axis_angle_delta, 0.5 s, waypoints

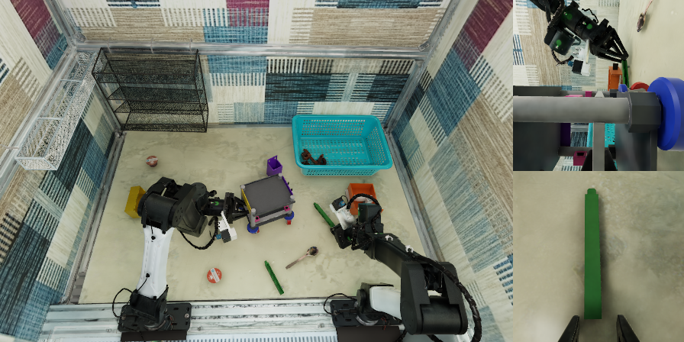R 262 -263 20, 54 27 -80, 44 -90 0, 29. L 305 25 80, -9 -100 -1, -2 1 -100, 5. Camera -168 33 982, 57 -3 -82, -2 -100 1

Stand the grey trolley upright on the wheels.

right position: 0.1 0.4 0.4; rotation: 0.43 -0.70 0.56 2.9; gripper: 3.0
left position: 0.0 0.0 0.0; gripper: 0.0
